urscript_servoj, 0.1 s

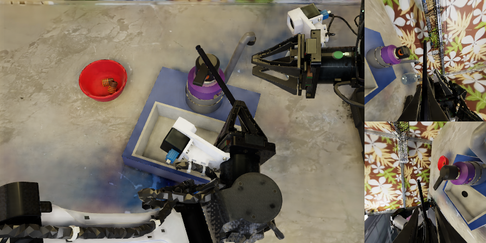R joints 1 92 65 -17 -73 44, 357 -127 235, 16 96 -22, 4 -23 -97, 30. L joints -74 111 64 46 -71 -76, 283 -89 221, 100 -6 -1, -1 -26 97, 10. Camera 4 0 696, 48 0 -88, 0 -100 0
servoj([0.0255, 1.5976, 1.1377, -0.2883, -1.2778, 0.7688]) # right
rq_move(174) # right
servoj([-1.2891, 1.9371, 1.1255, 0.8065, -1.2464, -1.3257]) # left
rq_move(228) # left

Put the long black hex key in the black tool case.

servoj([0.0191, 1.6023, 1.1296, -0.2085, -1.3584, 0.7907]) # right
rq_move(173) # right
servoj([-1.2708, 2.0030, 1.1806, 0.9705, -1.2393, -1.3863]) # left
rq_move(255) # left
